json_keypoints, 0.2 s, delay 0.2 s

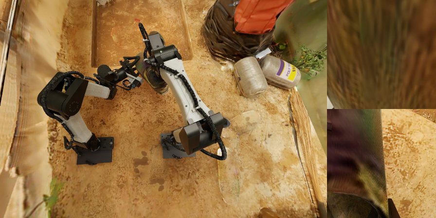R 296 -161 185, 29 -8 -96, 37 -91 19, 10. L 400 -42 152, 51 -86 6, -8 -11 -99, 70. Camera -10 -123 744, 25 -5 -97, -6 -100 3
{"right": {"points": [261.8, -150.9, 299.8, 290.5, -146.8, 182.4, 301.5, -174.2, 188.0]}, "left": {"points": [339.7, 60.8, 145.6, 397.1, -47.4, 108.0, 403.8, -37.6, 196.8]}}

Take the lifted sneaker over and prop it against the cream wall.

{"right": {"points": [258.3, -151.1, 312.6, 295.8, -148.0, 198.3, 302.6, -166.5, 201.7]}, "left": {"points": [332.8, 60.1, 145.1, 391.4, -46.4, 129.1, 393.5, -41.1, 178.0]}}
